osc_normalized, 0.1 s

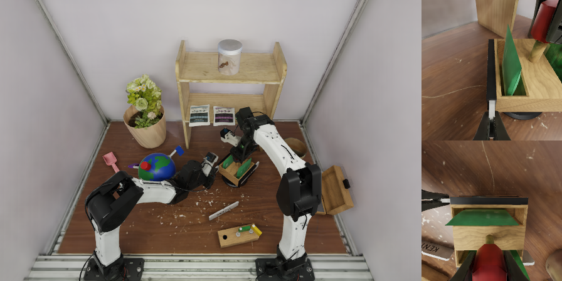R 389 -157 151, 15 17 -97, 73 -68 -1, 30. L 370 -58 83, 65 -62 -44, -69 -73 1, 6. Camera -125 -42 883, 64 0 -77, 0 -100 0

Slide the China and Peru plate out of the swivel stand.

[-0.007, 0.003, -0.002, 0.003, 0.006, 0.006, 0.70, -0.029, 0.029, 0.009, -0.004, -0.005, -0.001, 1.00]
